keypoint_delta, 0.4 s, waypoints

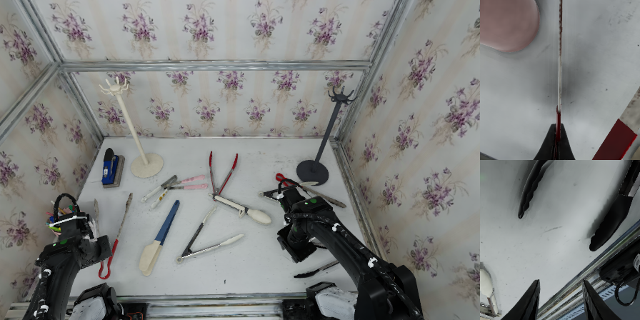R 170 792 291, -7 100 -7, 56 -2 -83, 42. L -437 831 304, -16 93 33, 91 1 42, 3. Camera 891, 1 76 65, 100 -2 0

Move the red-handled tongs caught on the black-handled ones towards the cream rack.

R450502520495499509505502506 L500538501496501496504501500
